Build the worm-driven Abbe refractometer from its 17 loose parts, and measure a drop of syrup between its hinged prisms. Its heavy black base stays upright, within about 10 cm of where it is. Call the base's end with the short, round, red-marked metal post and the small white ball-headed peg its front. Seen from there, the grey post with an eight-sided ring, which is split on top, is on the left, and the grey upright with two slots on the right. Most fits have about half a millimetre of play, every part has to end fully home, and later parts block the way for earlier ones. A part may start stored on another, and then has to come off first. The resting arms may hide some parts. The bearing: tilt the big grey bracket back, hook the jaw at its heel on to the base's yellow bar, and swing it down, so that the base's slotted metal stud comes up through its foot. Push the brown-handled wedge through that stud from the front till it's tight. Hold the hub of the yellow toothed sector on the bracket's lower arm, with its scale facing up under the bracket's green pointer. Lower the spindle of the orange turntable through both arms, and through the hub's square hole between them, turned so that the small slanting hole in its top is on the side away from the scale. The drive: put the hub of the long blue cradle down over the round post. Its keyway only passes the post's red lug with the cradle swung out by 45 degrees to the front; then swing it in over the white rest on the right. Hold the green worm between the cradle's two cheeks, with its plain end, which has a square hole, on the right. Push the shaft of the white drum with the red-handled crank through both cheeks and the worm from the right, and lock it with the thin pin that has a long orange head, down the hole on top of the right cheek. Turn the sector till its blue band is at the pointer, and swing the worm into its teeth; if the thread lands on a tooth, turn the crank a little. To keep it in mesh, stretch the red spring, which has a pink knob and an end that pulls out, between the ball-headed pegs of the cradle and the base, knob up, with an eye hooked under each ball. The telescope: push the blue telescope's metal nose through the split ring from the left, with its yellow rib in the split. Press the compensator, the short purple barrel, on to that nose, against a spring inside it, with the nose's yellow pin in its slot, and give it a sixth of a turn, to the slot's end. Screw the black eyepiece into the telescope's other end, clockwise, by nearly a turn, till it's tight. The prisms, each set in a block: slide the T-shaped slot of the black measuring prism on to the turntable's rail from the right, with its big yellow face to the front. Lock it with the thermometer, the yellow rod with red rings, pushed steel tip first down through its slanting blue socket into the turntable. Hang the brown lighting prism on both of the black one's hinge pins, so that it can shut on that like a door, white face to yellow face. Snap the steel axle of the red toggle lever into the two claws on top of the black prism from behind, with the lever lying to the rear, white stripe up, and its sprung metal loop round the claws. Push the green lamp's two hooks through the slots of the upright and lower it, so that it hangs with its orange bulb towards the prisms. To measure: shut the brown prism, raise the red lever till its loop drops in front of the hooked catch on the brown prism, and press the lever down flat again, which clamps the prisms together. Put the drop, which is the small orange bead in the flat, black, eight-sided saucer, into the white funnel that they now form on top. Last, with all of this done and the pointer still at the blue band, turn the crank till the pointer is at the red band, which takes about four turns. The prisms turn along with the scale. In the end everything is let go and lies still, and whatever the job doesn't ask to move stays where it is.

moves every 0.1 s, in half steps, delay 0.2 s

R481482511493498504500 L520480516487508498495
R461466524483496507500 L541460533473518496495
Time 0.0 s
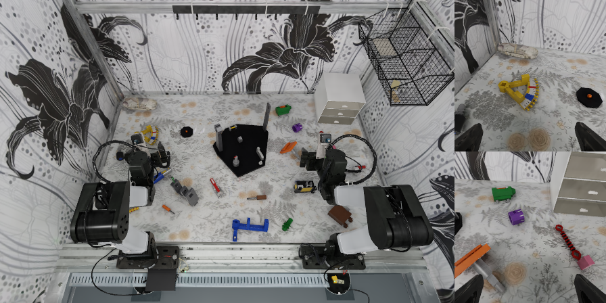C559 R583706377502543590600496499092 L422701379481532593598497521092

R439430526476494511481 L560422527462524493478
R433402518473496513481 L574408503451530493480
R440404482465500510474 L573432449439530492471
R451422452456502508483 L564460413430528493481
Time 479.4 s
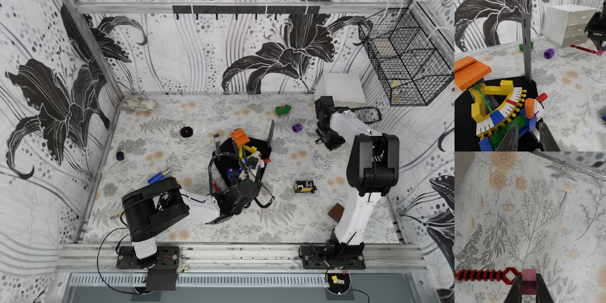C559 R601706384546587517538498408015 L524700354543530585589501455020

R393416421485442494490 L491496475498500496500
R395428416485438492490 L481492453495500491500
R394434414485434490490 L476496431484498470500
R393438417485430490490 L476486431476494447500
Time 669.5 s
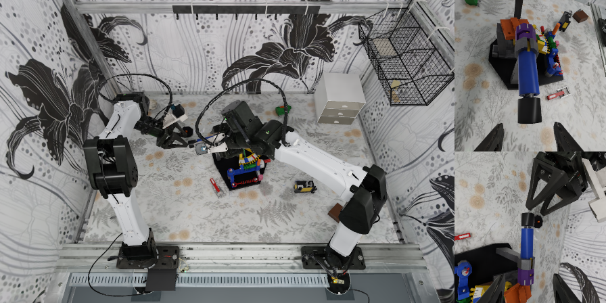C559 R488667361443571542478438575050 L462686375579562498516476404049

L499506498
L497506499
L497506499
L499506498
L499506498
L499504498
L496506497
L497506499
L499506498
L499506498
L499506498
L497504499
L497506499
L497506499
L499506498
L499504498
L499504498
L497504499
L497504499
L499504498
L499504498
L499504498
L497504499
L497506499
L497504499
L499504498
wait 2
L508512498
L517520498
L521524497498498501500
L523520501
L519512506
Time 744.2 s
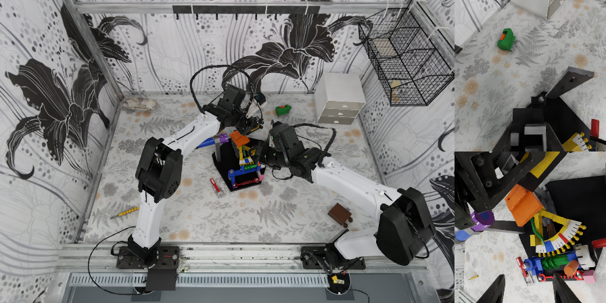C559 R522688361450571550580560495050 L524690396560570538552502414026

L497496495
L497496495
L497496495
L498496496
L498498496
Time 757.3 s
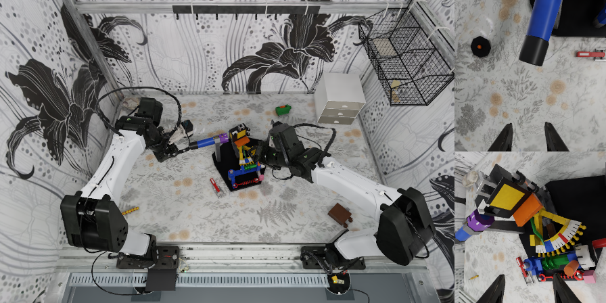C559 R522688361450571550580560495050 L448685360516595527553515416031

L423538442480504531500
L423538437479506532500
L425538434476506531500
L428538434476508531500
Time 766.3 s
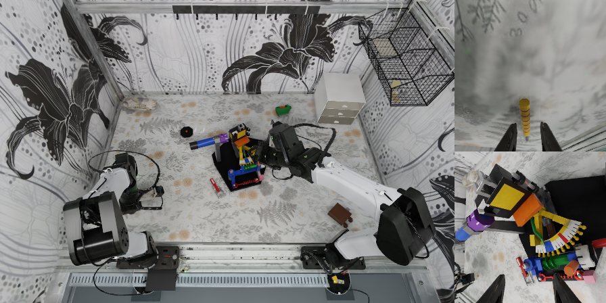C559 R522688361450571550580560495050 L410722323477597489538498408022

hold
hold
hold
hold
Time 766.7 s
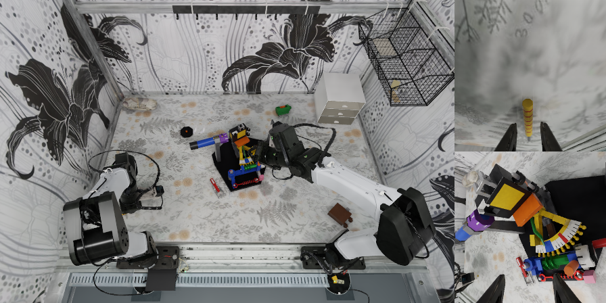C559 R522688361450571550580560495050 L410722324477597490538499408022

hold
L497506499
L495512498
L495518498
L495516498
L496516500
L495516503
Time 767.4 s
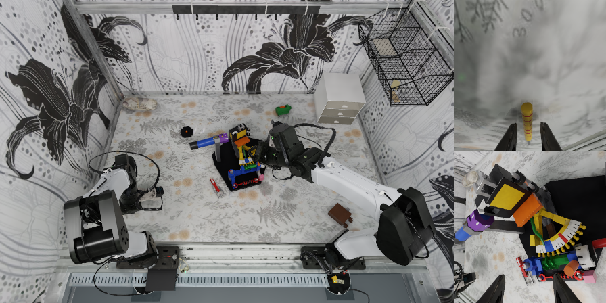C559 R522688361450571550580560495050 L409724323477597489538499407022

L494514501
L496508502
L496504502
hold
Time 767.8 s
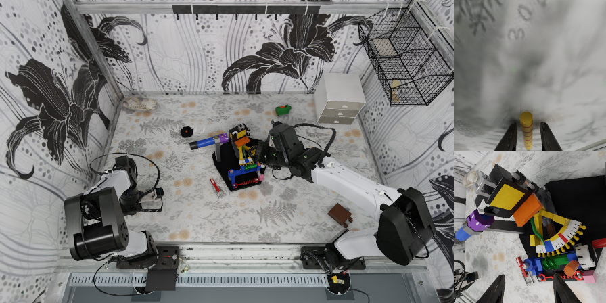C559 R522688361450571550580560495050 L409726323477597489538499407022

hold
hold
hold
L499500498500500500477
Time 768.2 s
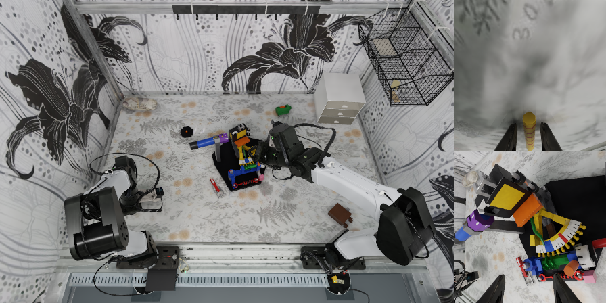C559 R522688361450571550580560495050 L409726323477597490538500407022

L499500498500500500477
L501500502500500500492
L501500502500500500492
L501500502500500500492
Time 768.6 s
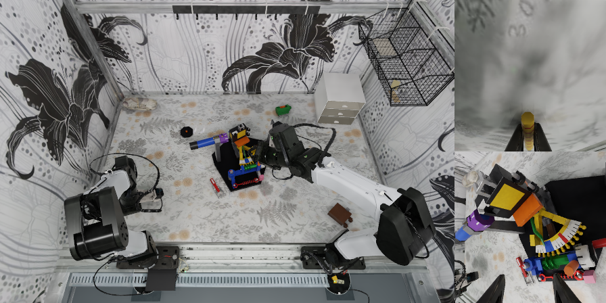C559 R522688361450571550580560495050 L408726323476597489537499407009

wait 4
R513478495493502504500 L502472504
R527456490484504509500 L503442505
R526442506466510521500 L501410536512492509492
R519430522450516534500 L502388563524484519492
R510442531436518542500 L510396586537474526492
R504474525423518542500 L513410595546464530491
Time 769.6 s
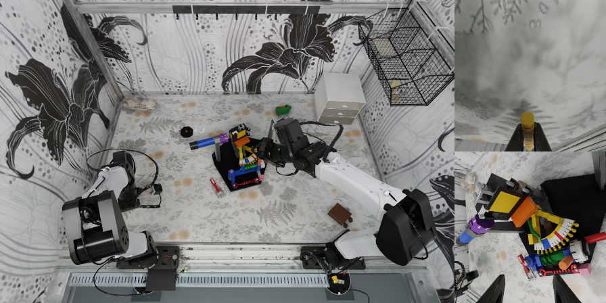C559 R526680364448571546575565485050 L408716329473596495538506408009

R505492518416518543500 L520420600556456527491
R506486515417518548500 L525422609565452524491
R509476520420520550500 L536422617573452517491
R511470524421522552500 L544420622580452513491
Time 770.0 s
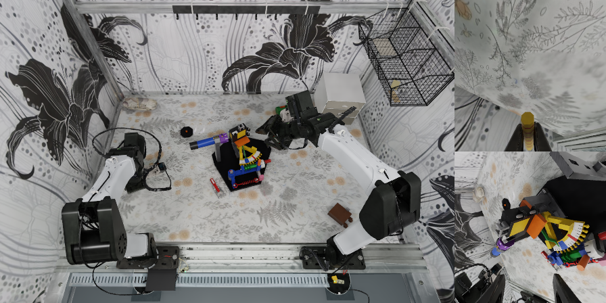C559 R528676374438572530557568454050 L413705344461591512547531417009

R510474527424522553500 L553416619586452503491
R507478530426520552500 L561414617589452497491
R493492520439514542500 L572408611594454488491
R479502511454508532500 L579406607594456481491
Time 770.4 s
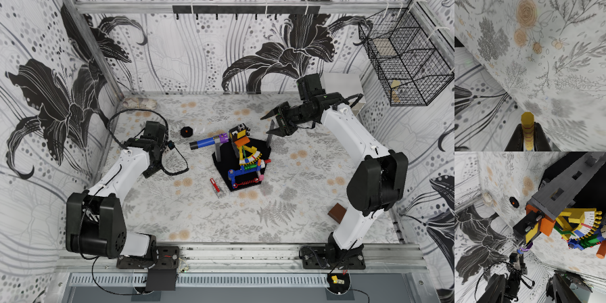C559 R532673383425564517534559427050 L423696360453582533557557441009

R473506496469502522500 L587404596595458473491
R469502494479500516500 L593402591594458467491
R475496496489498513500 L600400580594462460491
R483492498494498510500 L603398572593464454491
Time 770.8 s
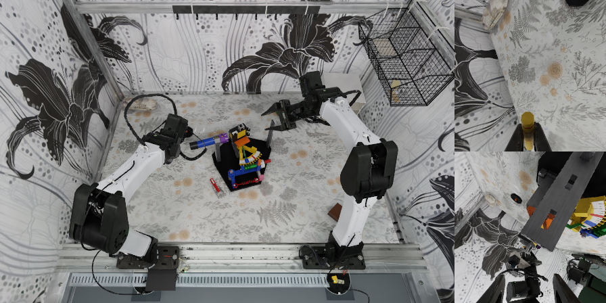C559 R530676386420559511524549416050 L438687373453569555569568474009

R489494497495498507500 L605398559589466447491
R492496498495498507500 L607398551589468442491
R492496498495498507500 L611400540586470437491
R491496496495498507500 L610404531582472433491
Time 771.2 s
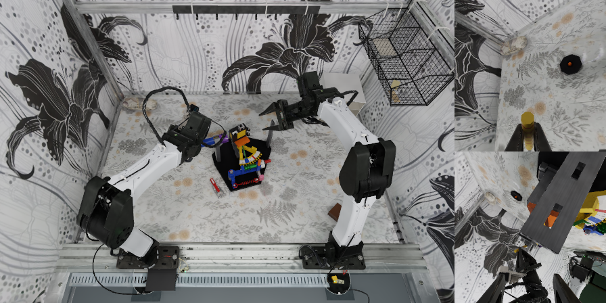C559 R529675386419557511524549416050 L456678381458555573583555506009

R493496495495498507500 L610406522579474427491
R493498495494498506500 L611408515577476424491
R492498493492498507500 L604418507569478426491
R492498493492498507500 L598426504563482427491
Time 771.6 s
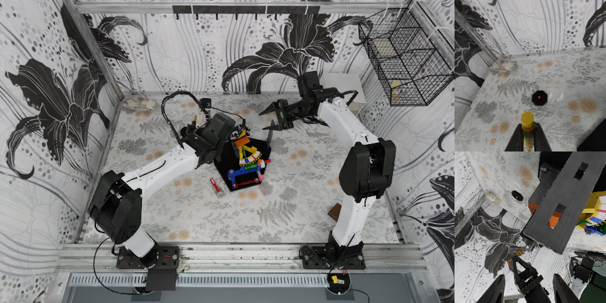C559 R529675386419557511523549416050 L475670383466540585594524526009

R492498493494496506500 L582442503555484434491
R492498493494496506500 L570456503548484442491
R492498493494496506500 L550472509537486455491
R492498493494496506500 L539482513529488466491
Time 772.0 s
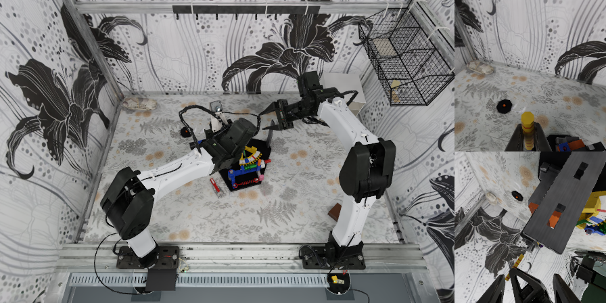C559 R529675386419557511523549416050 L490667383472530591594492532009

R492498493494496506500 L523484513522492474491
R493498492494496506500 L516482512519494481491
R494498494494498506500 L513478507516494484491
R496498493496498505500 L508478502514496488491
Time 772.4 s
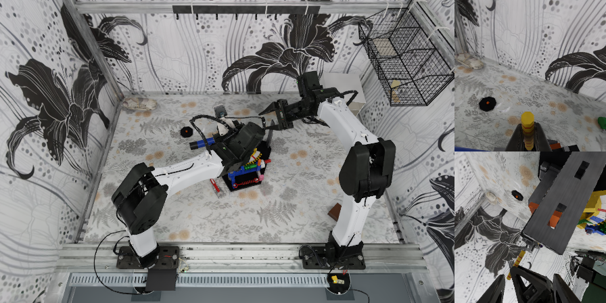C559 R528675386418556510523549416050 L495669384472526592592480534009

R497496495 L505480502510496490491
R497498495 L503478501510496493491
R498498496 L502480499510496493491
R498498496 L502480499510496493491
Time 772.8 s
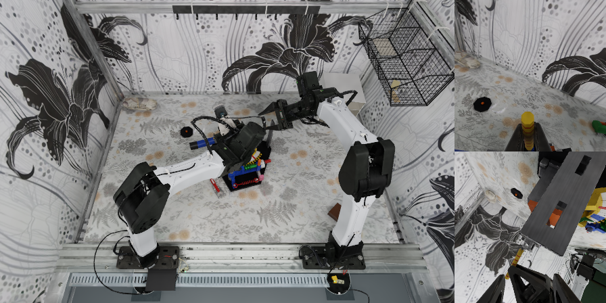C559 R528675386417556509523548416050 L495669385472525593591478534009

R498498496 L502480499510496493491
R498498496 L502480499508496493491
R498498496 L502482499508496493491
L502482499508496493491
